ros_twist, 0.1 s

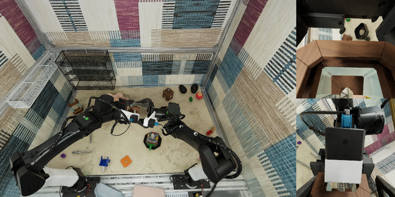R 257 -10 326, 2 99 16, 51 -15 85, 92. L 301 14 292, 57 -66 -49, -54 14 -83, 76. Camera -132 -73 893, 64 -1 -77, -3 -100 -1

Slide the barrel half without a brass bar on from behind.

right_twist: {linear: {x: -0.009, y: -0.096, z: -0.018}, angular: {x: 0.00, y: 0.00, z: 0.00}}
right_gripper: {position: 0.092}
left_twist: {linear: {x: 0.000, y: 0.000, z: 0.000}, angular: {x: 0.00, y: 0.00, z: 0.00}}
left_gripper: {position: 0.065}
